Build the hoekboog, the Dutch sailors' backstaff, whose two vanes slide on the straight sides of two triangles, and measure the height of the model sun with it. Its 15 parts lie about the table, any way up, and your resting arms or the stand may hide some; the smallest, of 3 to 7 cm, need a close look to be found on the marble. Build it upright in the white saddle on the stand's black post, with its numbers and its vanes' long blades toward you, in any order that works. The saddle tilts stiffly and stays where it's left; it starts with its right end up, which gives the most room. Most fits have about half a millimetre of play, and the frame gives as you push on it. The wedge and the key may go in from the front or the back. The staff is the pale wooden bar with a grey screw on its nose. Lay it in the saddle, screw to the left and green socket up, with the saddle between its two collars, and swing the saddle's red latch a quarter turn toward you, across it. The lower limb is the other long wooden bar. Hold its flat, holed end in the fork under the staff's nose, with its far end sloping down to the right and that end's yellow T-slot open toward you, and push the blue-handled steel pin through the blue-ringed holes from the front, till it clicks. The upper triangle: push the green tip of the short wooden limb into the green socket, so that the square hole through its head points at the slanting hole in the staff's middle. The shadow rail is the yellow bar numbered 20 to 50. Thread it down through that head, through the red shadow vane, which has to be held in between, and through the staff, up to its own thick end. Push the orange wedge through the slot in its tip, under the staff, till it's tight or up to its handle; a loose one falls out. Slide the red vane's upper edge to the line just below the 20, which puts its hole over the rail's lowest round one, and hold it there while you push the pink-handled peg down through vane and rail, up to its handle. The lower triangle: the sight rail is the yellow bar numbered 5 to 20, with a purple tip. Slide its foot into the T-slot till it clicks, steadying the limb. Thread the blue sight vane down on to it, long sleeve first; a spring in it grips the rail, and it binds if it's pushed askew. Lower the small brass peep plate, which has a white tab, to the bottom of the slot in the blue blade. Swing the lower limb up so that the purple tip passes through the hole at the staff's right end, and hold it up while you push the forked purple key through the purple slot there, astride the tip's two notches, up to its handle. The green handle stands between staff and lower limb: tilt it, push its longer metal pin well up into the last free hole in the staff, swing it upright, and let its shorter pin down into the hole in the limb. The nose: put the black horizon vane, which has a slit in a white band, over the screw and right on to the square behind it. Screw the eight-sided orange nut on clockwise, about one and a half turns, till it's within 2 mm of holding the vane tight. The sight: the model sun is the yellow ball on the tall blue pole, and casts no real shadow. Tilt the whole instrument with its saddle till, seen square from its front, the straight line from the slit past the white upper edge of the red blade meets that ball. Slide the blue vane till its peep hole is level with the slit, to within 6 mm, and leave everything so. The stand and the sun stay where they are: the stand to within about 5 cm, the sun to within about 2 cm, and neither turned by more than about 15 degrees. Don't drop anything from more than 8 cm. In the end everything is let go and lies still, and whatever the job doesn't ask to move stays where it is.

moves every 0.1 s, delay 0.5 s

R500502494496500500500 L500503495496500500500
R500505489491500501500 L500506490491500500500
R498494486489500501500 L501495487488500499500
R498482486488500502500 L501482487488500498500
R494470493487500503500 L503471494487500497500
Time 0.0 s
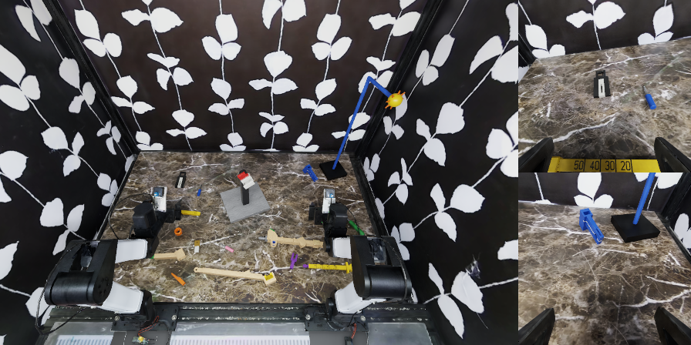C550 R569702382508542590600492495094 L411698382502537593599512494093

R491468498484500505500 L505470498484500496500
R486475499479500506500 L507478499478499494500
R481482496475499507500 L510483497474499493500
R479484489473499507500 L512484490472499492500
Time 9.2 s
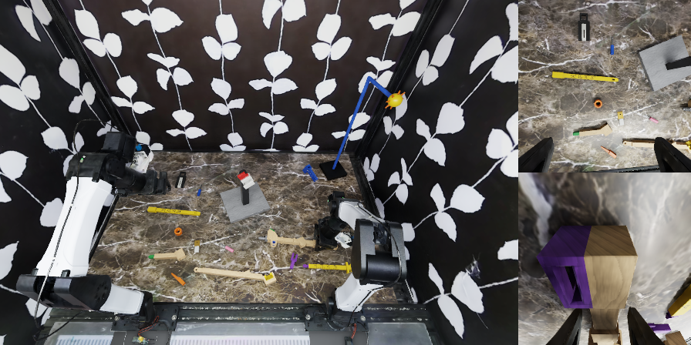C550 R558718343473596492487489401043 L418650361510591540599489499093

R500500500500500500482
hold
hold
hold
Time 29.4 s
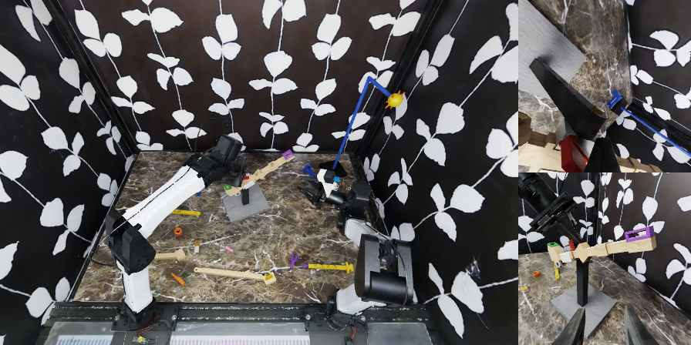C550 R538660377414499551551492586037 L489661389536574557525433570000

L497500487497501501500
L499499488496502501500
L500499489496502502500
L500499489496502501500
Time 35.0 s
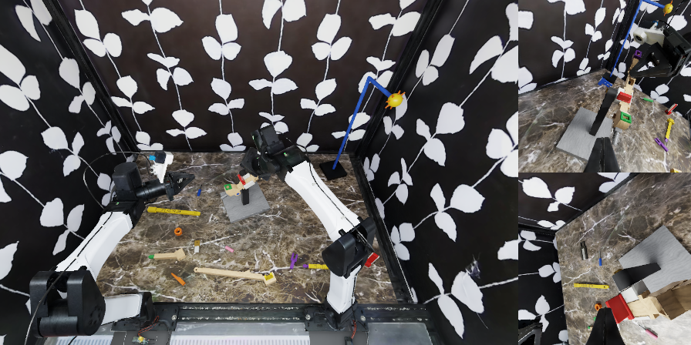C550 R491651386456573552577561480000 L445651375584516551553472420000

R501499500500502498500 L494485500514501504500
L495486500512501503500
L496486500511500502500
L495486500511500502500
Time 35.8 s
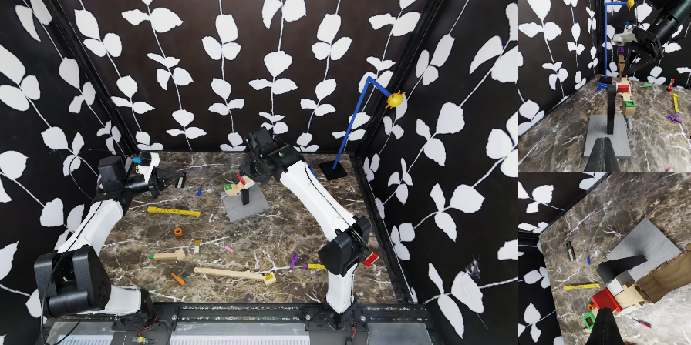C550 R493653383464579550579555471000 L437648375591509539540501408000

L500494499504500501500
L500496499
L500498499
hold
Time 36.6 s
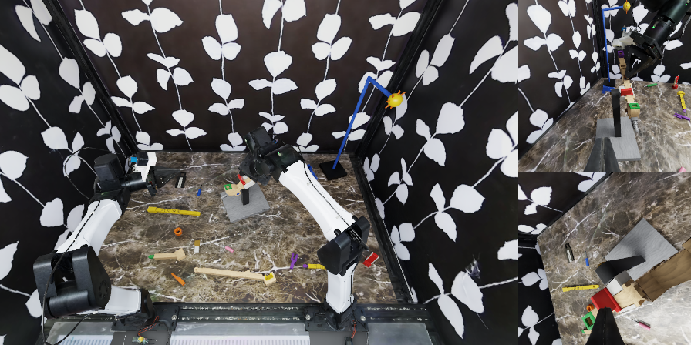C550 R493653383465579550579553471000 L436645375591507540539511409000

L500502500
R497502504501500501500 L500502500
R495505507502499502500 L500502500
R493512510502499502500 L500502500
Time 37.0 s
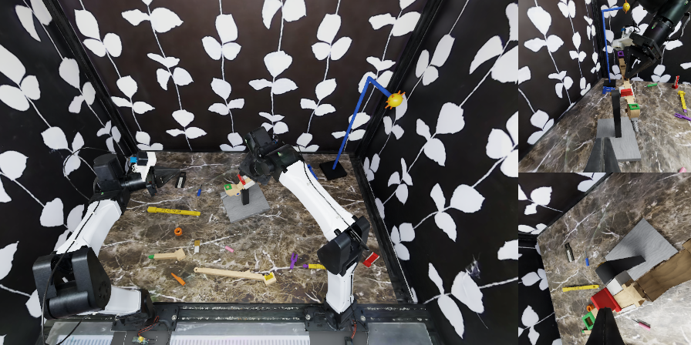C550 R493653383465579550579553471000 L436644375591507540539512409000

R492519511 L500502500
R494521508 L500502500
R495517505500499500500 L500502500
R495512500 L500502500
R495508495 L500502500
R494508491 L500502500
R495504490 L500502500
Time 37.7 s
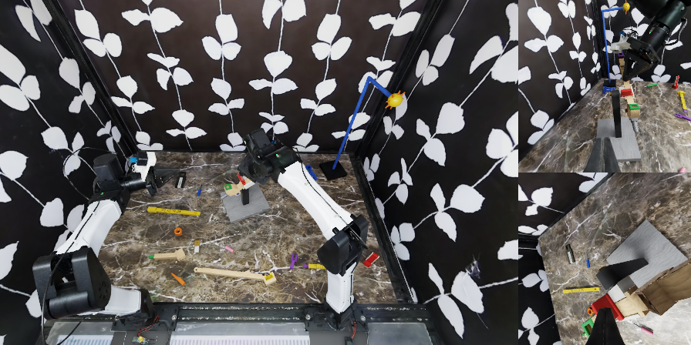C550 R491656385465578551579554471000 L436644375591507540539512409000

R497497493 L500502500
R497495492
R495495490501499502500
R498494492
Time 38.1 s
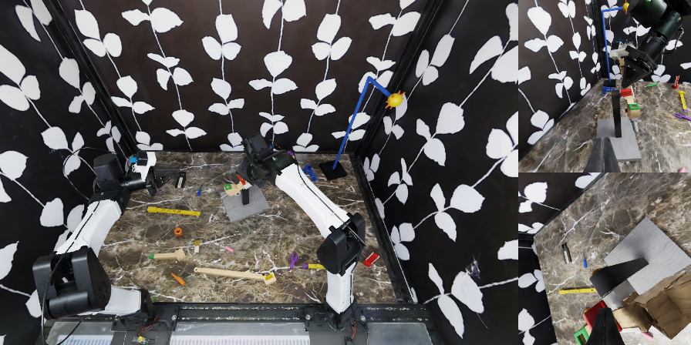C550 R490661385465579550580553471000 L436644375591507540539512409000

R501493493500498502500
R501492493500498503500
R500492493500498503500
R500493493500498503500
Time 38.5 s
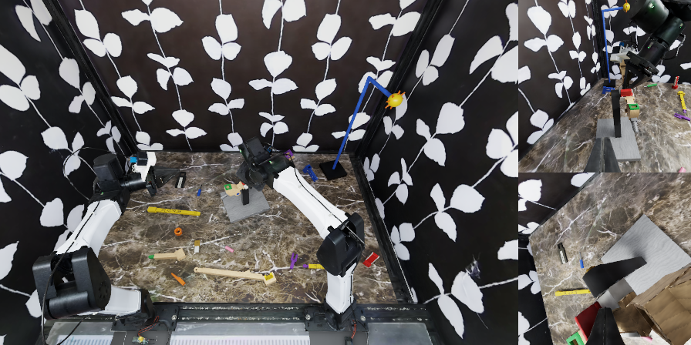C550 R490663384467580551580552470000 L436644375591507540539511409000

R500493493500498503500
R500493493500498503500
R500493493500498503500
R500493494500498503500
R500494496
R500496498
hold
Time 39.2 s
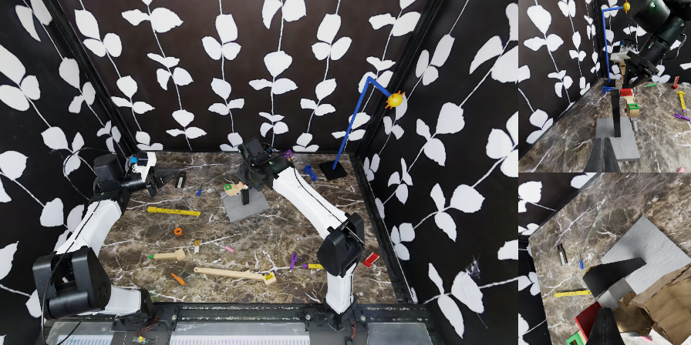C550 R490663384468579551580552470000 L436644375591507540539511409000

hold
R501501502
R501501502
hold
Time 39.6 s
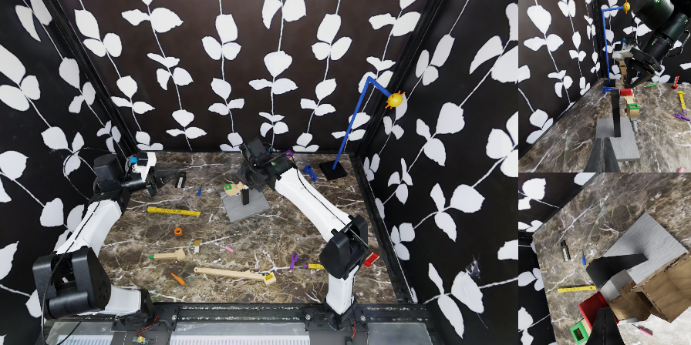C550 R489661382465579551579554471000 L436644375591507540539511409000

R503499497499500499500
R506497493498499498500
R511490489499498496514
R515484486500496494507
R522483483501492489514
R527482483503488485508
R535491480503484479521
R541499478503481475515
R547505476503479471512
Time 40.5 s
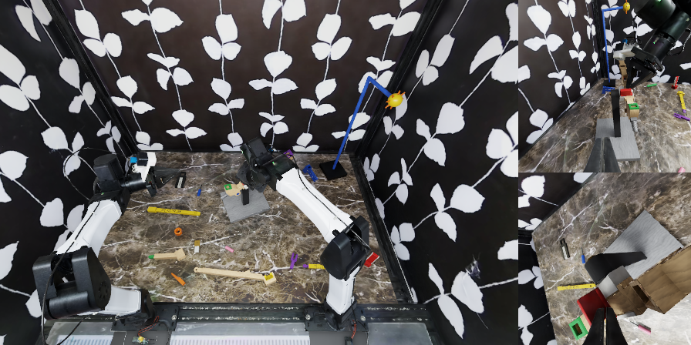C550 R490661381465580549580553472006 L436644375591507540539511409000

R550510474502477469505
R552515476501475468500
R553517480501473467500
R556523484500472467500
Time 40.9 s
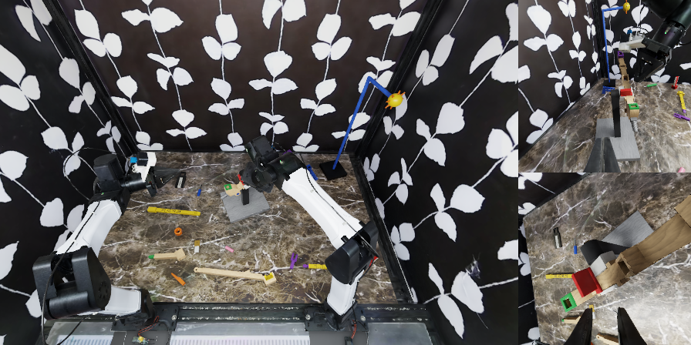C550 R496656375467582546588544484027 L436644375591507540539511409000

R558528486500470467500
R561533485497468467500
R562535483496466467500
R562536480494463468500
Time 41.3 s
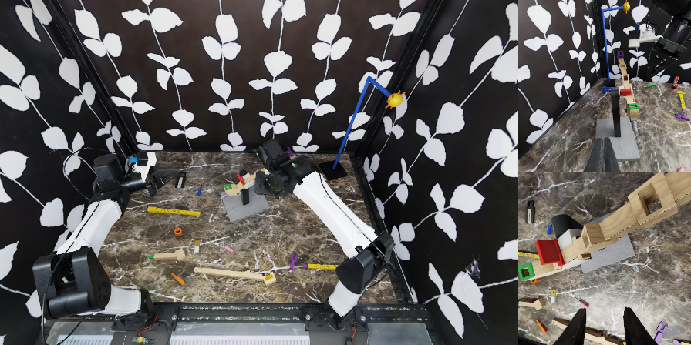C550 R508658368478588543597521507035 L436644375591507540539511409000

R562538476492462469500
R560537472490460471500
R558537470488460472500
R555537465485459475500
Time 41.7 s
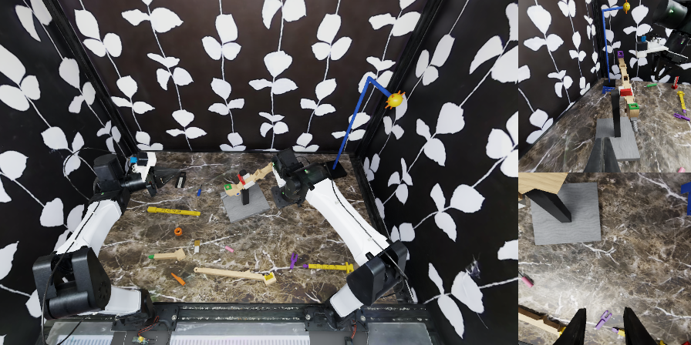C550 R525667363492593537594494534035 L436644375591507540539511409000

R553537461482459476500
R550538456480459479500
R547538452478459481500
R542535451478463485500
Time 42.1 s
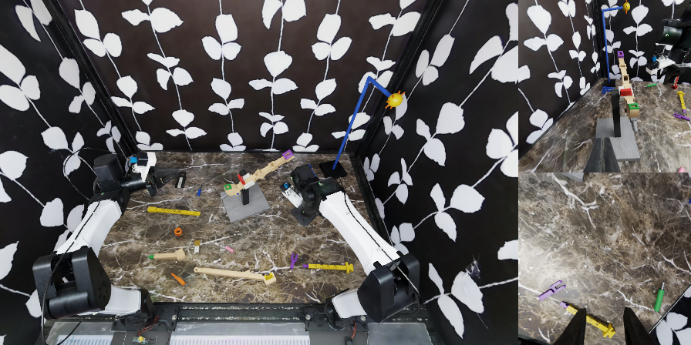C550 R543680354507596527572477565035 L436644375591507540539511409000

R537532452478467488500
R527523461483478491500
R519517468486486493500
R512508481491493495500
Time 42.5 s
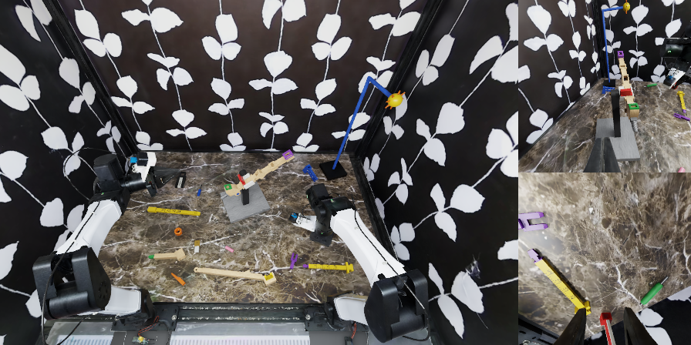C550 R559694340518597515539479590035 L436644375591507540539511409000

R509503488493496496500
R507500491494498497500
R506500491494499497500
R505500491494499497500
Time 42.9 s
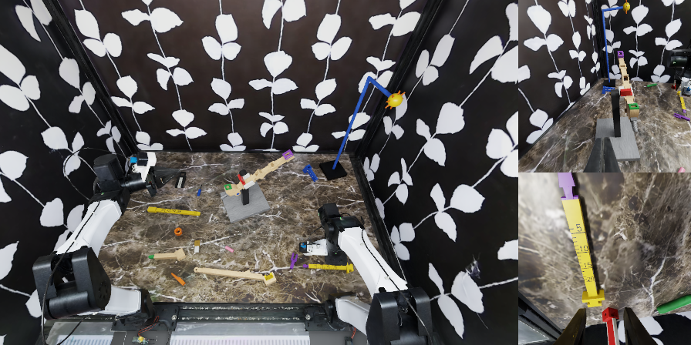C550 R568705327524597505512492599035 L436644375591507540539511409000

R505500491494500497500
R505500491495500497500
R504500492495500498500
R502500494496500498500
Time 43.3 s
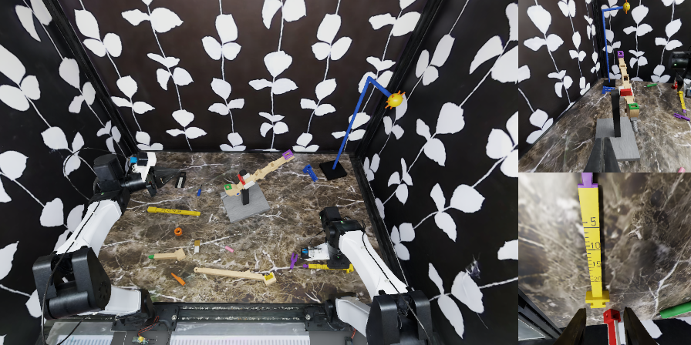C550 R569706325525597504507494600035 L436644375591507540539511409000

R501500496
R500499498
hold
R499499501
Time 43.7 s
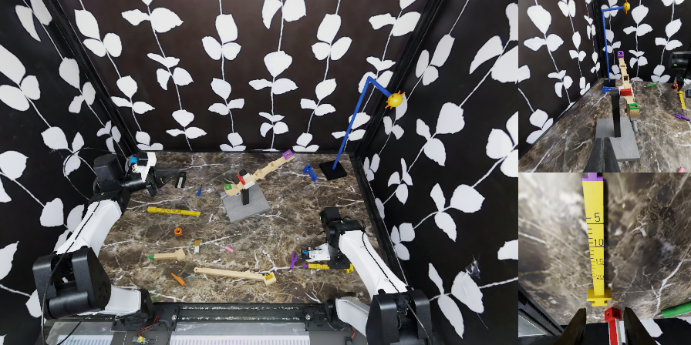C550 R570706324527596502506496600035 L436644375591507540539511409000

R499499502
R499499502
R500499502
R500499502
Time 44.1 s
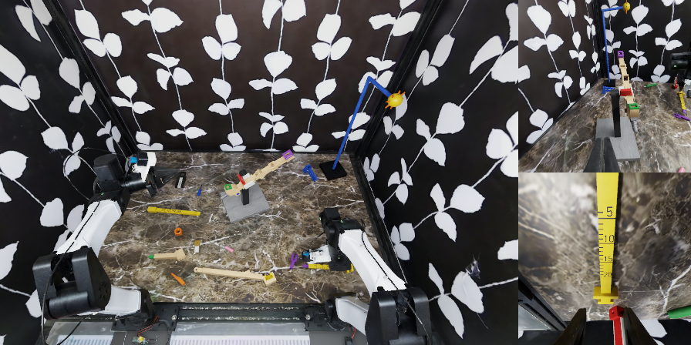C550 R571706322528596498506500600035 L436644375591507540539511409000

R500499502
R499499502
R500499502
R500499502
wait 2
R501505507503499501500
R502510512506498501500
R505519512506498501500
R507525508504498501500
R507525504502497500500
R505522503500497500500
R503520501
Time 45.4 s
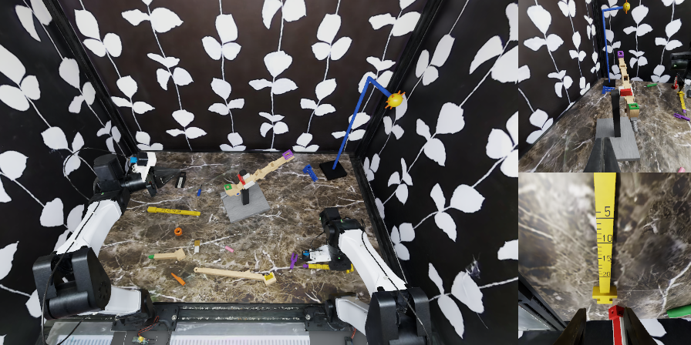C550 R571706323528596500507498600036 L436644375591507540539511409000

R503518498
R503517496498499500500
R502514496
R502513494496499500500
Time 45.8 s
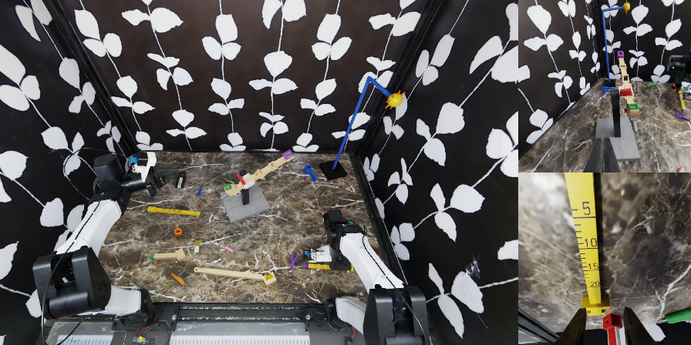C550 R573711325528596504507494600036 L436644375591507540539511409000

R502512491496499500500
R502513489495500500500
R502511489495499500500
R501509492496499500500
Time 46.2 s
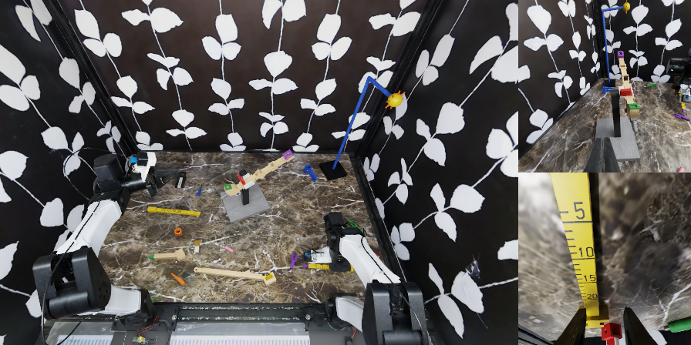C550 R574715326528596505507493600036 L436644375591507540539511409000

R501508493497499500500
R501508494497499500500
R501508493497499500500
R501507494497499500500
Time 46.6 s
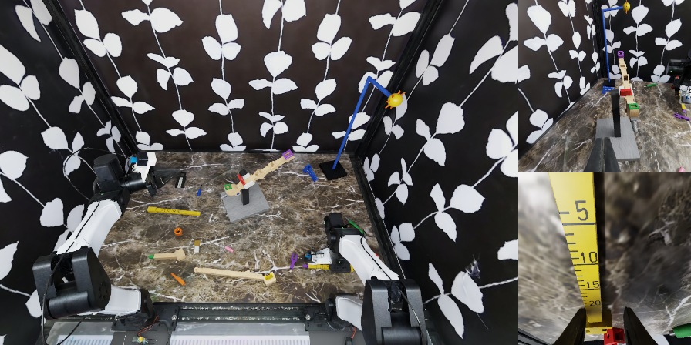C550 R575717325528596503507495600036 L436644375591507540539511409000

R500506495497499500500
R500503497
hold
hold
hold
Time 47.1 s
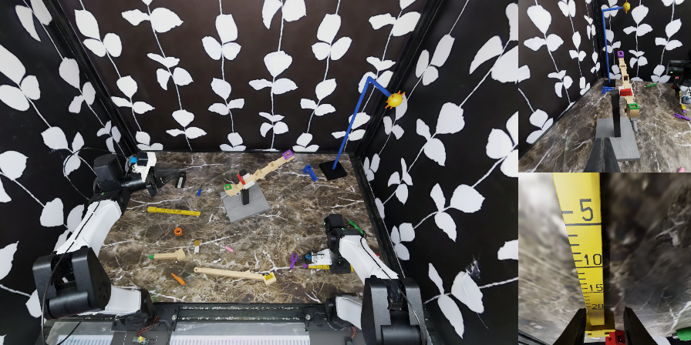C550 R575718324528596502507496600036 L436644375591507540539511409000

hold
R500500500500500500465
R500500500500500500465
R500500500500500500486
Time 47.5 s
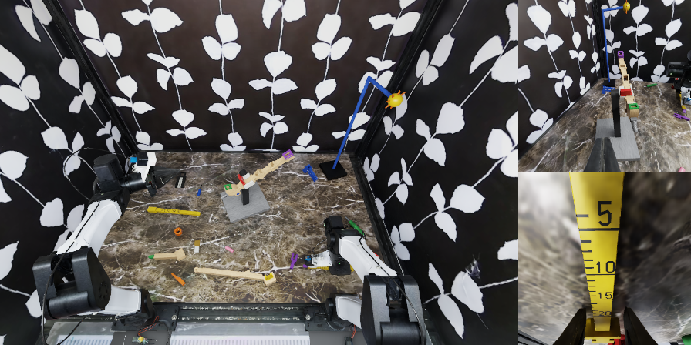C550 R575719323528596500506498600036 L436644375591507540539511409000

R500500500500500501488
R500500500500500501488
R499500500500500500488
hold
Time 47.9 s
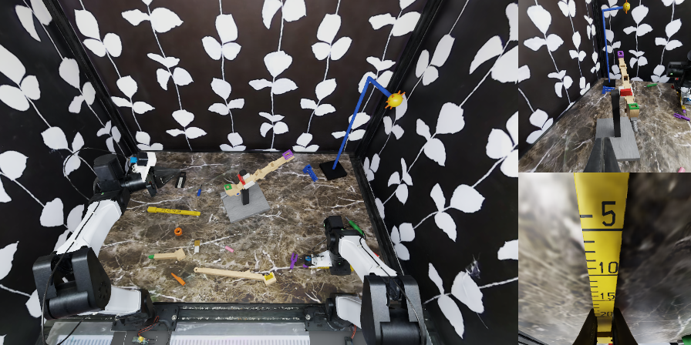C550 R575719323528596500506498600014 L436644375591507540539511409000

hold
hold
hold
R499495496499500501490 L506502495498501500500
R499491492497500501490 L512504489496502500500
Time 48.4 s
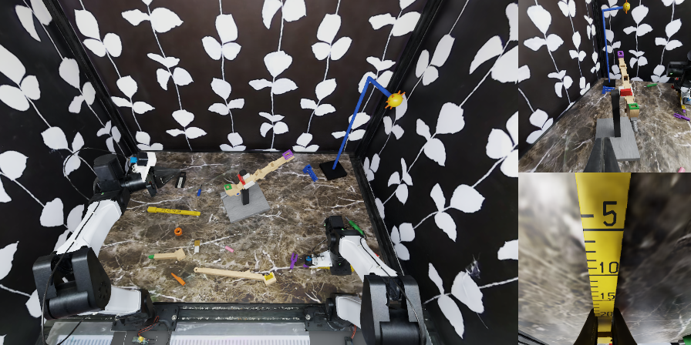C550 R575719323528596500507498600013 L436644375591507540539511409000

R498481492497502501490 L527507475494505501500
R498472493498505501490 L540507461493508501500
R490466503502512503490 L550506446494511502500
R482467509504518504490 L551508439493512503500
R467474514504525507490 L546513435492513503500
R457482517504530509490 L542518434492513504500
R449488516502534510490 L535524432491513505500
R445489515502537509490 L532526430491513505500
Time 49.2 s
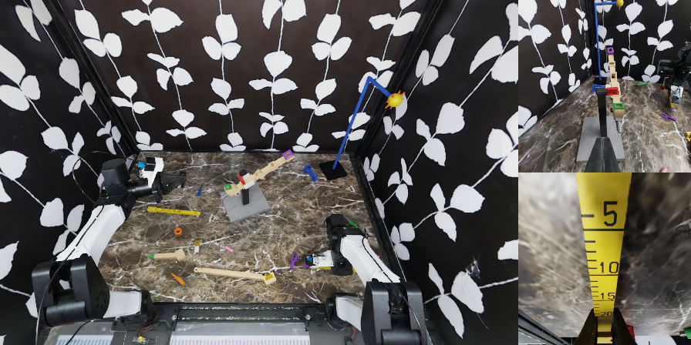C550 R575714322528596498509499600013 L444648368593510534534504406000

R441490511500538508490 L525529429492513506500
R439490507499538507490 L520533429492513507500
R438492501497539505490 L516538438491510510500
R437493497495539504490 L514543445490507513500
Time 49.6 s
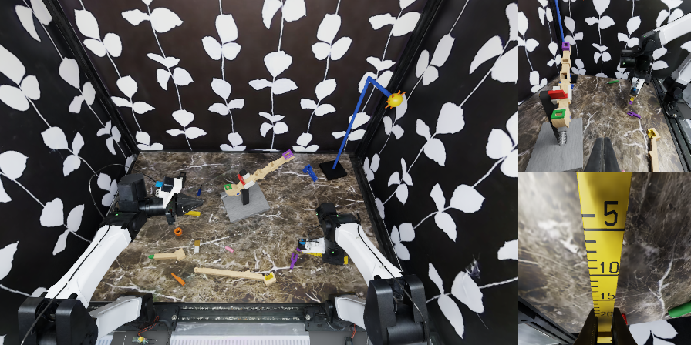C550 R566706329523597500527494596013 L459651346597514518518497402000

R437495491494538502490 L516549460490502518500
R438496487494537500490 L518553472490498523500
R440497482493535498490 L520555482493494527500
R443498480493534497490 L520556487495492529500
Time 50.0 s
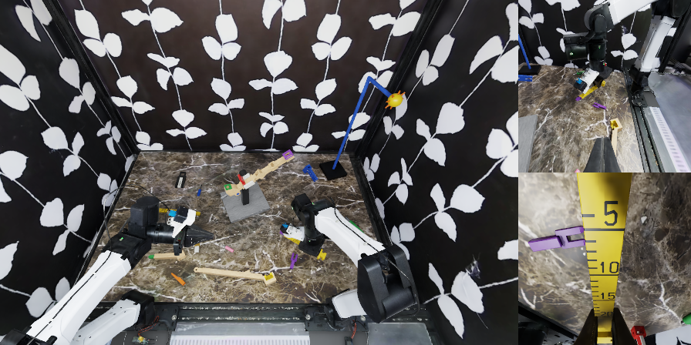C550 R547704334515599496554495584013 L468660323598520500502491400000

R448501480494529497490 L517553487497493528500
R452503480495526497490 L514547487500494525500
R463510484496519497490 L510533487502497517500
R471515489497513498490 L508519487503500510500
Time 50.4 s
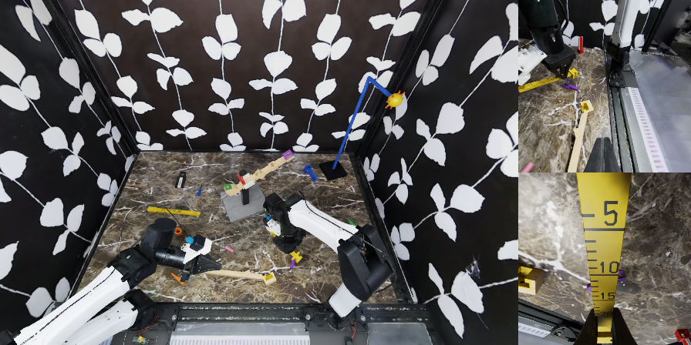C550 R527704333511599488576499565013 L475675307592536488495482402000

R485516493498508498490 L506507495503500504500
R492514498499504499490 L504501499
R495508500 L504498502
R498506499 L504496501
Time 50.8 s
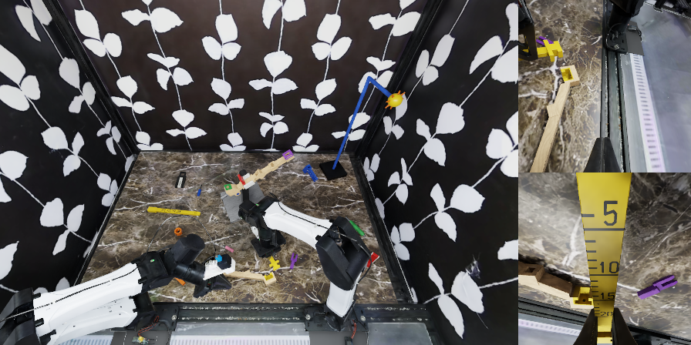C550 R510705327510598482589499546013 L480693298577562484500475403000

R498505499 L504495500
R499504498 L504495500
R499504498 L504495500
R499504498 L503496500
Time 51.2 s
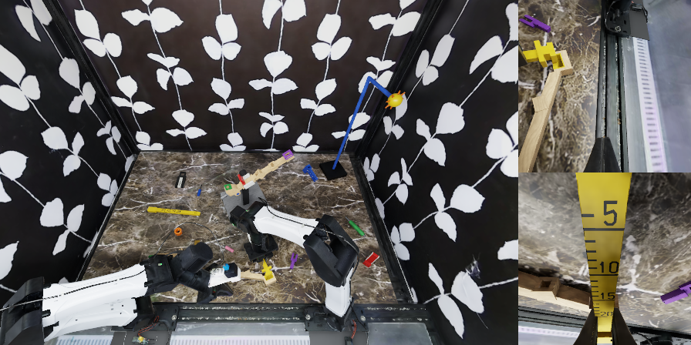C550 R506709325512597479592498540013 L481697296571568484501476403000

R499503498 L502496500
R499502498 L501497500
L501497501
L501497501
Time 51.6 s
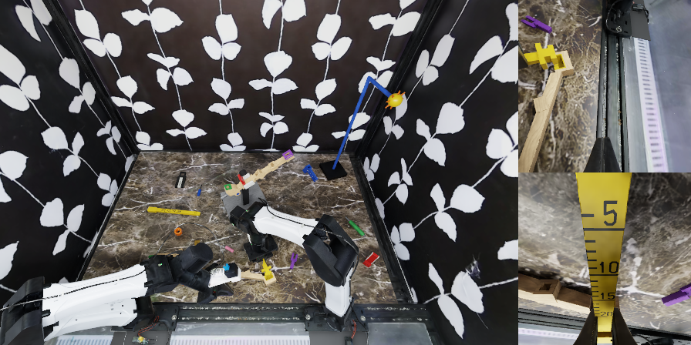C550 R506710325511597479592498539013 L481697296571568485502477403000

L501497500
L501497500
L501498500
L500498500
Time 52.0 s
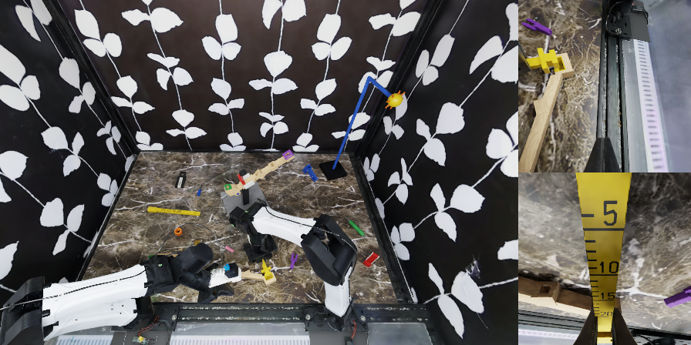C550 R505711325512597478592498539013 L481697296572568485502477403000

L500499501
hold
hold
hold
R502500500499499501490
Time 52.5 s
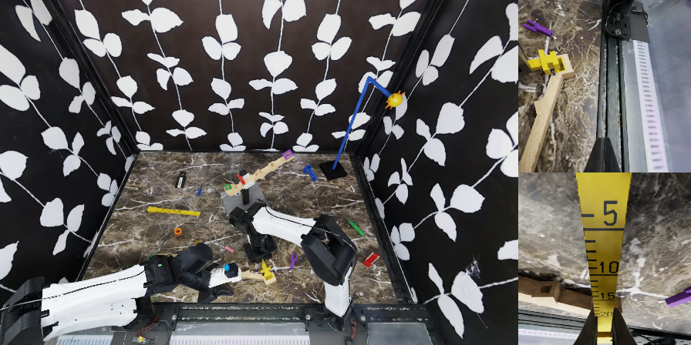C550 R505711324512597478592498539013 L482696296572568485501478403000

R503501499
R502501499
hold
R500498502
R500498502
R500498502
R500497502
R500497502
R500497501
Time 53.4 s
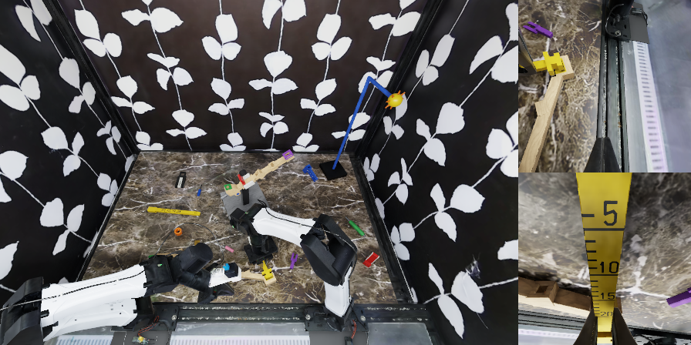C550 R506712324512597477592498539013 L482696296572567486501478403000

R499497501
R499497501
R499497501
R499497501
R499497501
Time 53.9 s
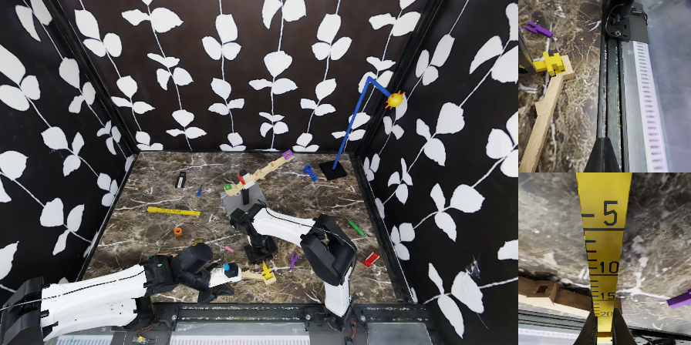C550 R506712324512597477592498540013 L482696296572567486501478403000

R499498501
hold
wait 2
R500500501
R501502501
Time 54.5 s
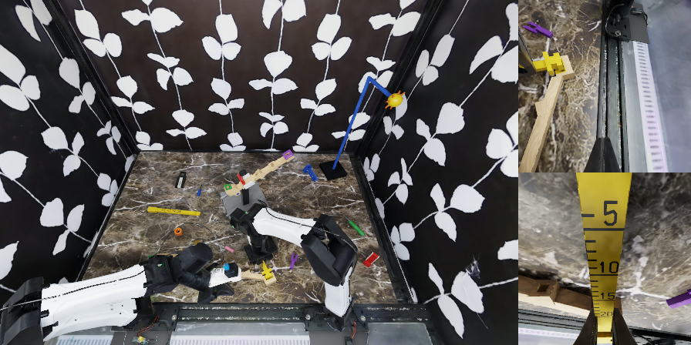C550 R506711324511597477592499540014 L482696296572567486501478403000

R501502501
R502503501
R501503501
R501503500
R501503500
R501503500
R502503499
R502502499
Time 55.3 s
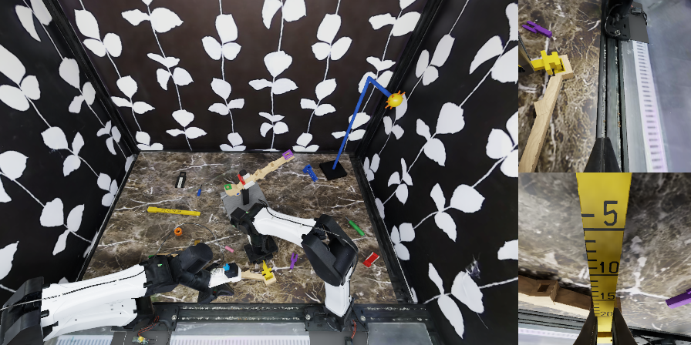C550 R506711324511597477592499540014 L482696296572567485501477403000

R502501499
hold
hold
R501502500
R501503500
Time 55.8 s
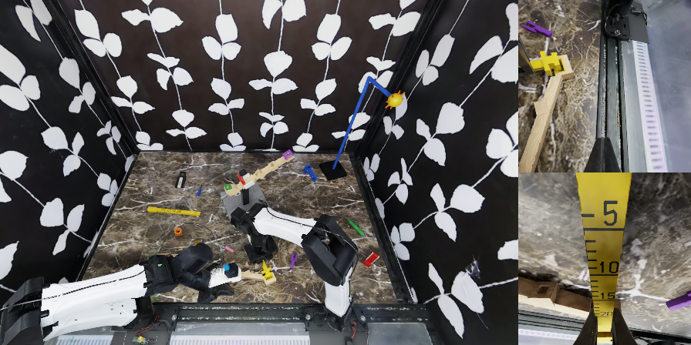C550 R506712324511597477592499540014 L482696295572567485501477403000

R501504500
R500505500
R500505500
R500506501
R500506501
R499506501
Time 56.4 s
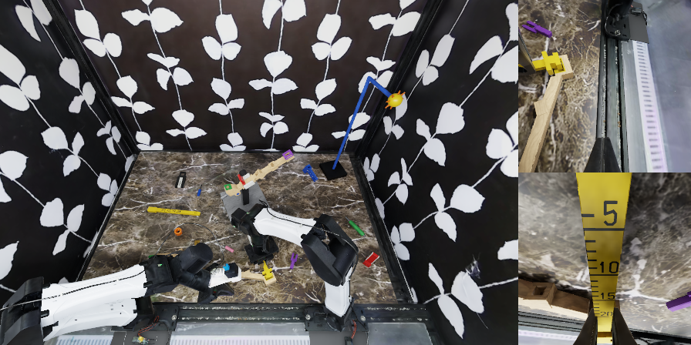C550 R506712324511597477592499540014 L482696295572567485501477403000

R500507500
R500508500
R500507500
R499506500
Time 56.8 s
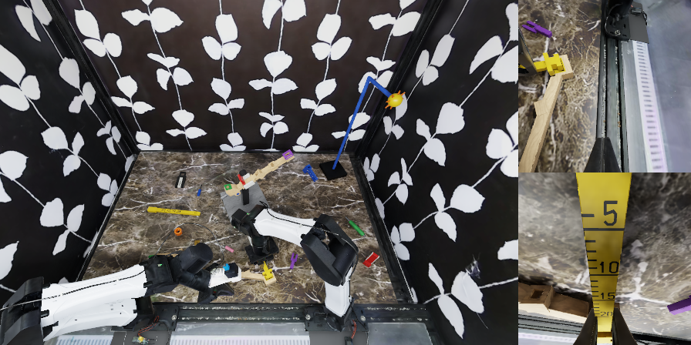C550 R507713324511597477592499540014 L482696295572567485501477403000

R499505500
R500505500
R500505500
R500505500
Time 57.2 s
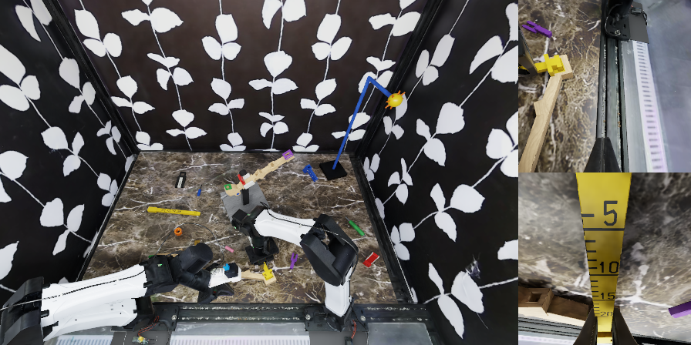C550 R507714324510597478592499540014 L482696295572567485501477403000

R500504500
R500504500
R500504500
R500503500
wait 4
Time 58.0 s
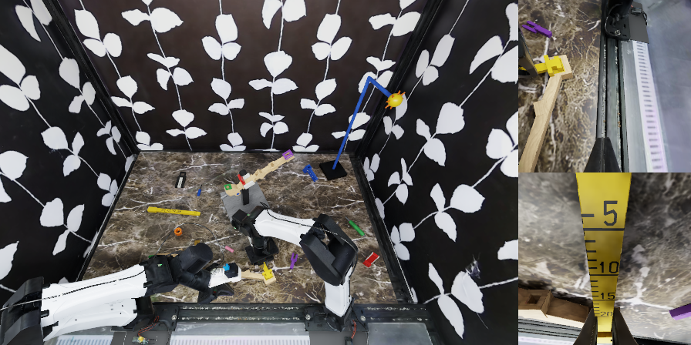C550 R506715324510597478592499540014 L482696295572567485501477403000

R499503502
R498506504
R497509506502499500490
R496510507
R496509508504499501490
R496509508504499501490
R496509508504499501490
